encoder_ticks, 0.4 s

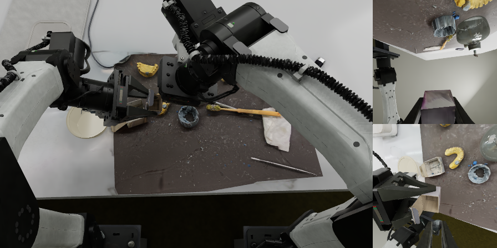R joints 37 93 88 -64 -18 39, 261 44 196, 8 46 -89, 5 -89 -45, 12. L joints 3 90 58 -57 61 -83, 269 86 145, 5 -87 -48, 99 -1 12, 35. Camera 3 6 698, 38 1 -93, 1 -100 -1
2471,3110,3048,1324,1842,2495,12,2079,3069,2709,1398,2742,1099,35

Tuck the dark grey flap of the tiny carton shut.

2482,3131,3032,1366,1845,2513,8,2079,3069,2709,1398,2742,1099,33
